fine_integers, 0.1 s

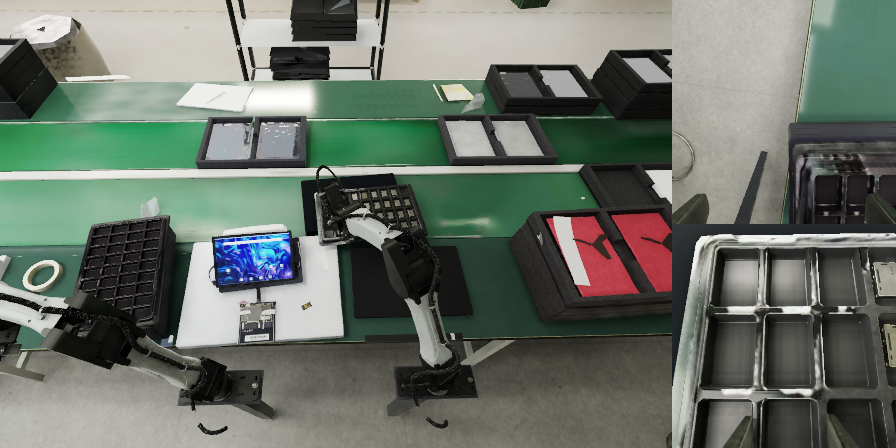R 497 -38 54, 58 3 -81, 8 -100 3, 40. L 95 689 210, -4 29 -96, 99 12 -1, 88. Camera -146 -5 990, 55 -2 -83, -3 -100 1
49680,-3781,5399,-29875,-1363,-9579,3975,9465,68896,20956,-19213,-21759,-2771,8780

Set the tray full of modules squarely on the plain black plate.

47421,-6156,10214,-29227,-547,-11062,2489,9464,68891,20937,-19218,-21767,-2755,8840
